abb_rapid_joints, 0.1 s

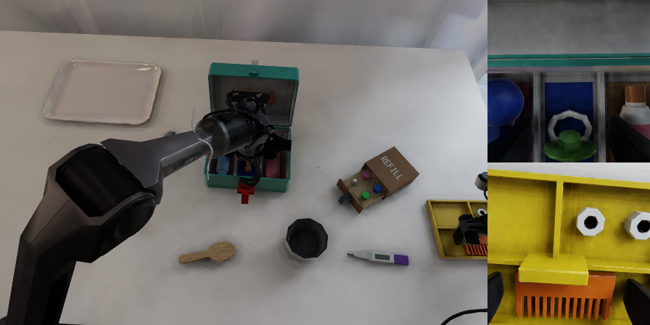R joints -41 105 -51 3 40 -39, 248 -457 19, 2 0 -100, 5 -100 1, 98. L joints -43 127 -94 17 43 -51, 417 13 36, 35 -2 -94, -4 -100 0, 58. Camera 6 10 693, 50 2 -87, 5 -100 1
T_ROB_R: MoveAbsJ [-40.8,104.5,-50.8,2.5,39.9,-39.1], vmax, fine, tool0;
T_ROB_R: g_MoveTo 97.8;
T_ROB_L: MoveAbsJ [-43.4,127.2,-93.6,17.4,43.0,-50.5], vmax, fine, tool0;
T_ROB_L: g_MoveTo 57.9;

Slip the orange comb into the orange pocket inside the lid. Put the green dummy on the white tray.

T_ROB_R: MoveAbsJ [-40.9,104.7,-50.4,2.7,39.5,-39.4], vmax, fine, tool0;
T_ROB_R: g_MoveTo 97.7;
T_ROB_L: MoveAbsJ [-43.5,127.5,-93.6,17.5,43.1,-51.0], vmax, fine, tool0;
T_ROB_L: g_MoveTo 58.6;
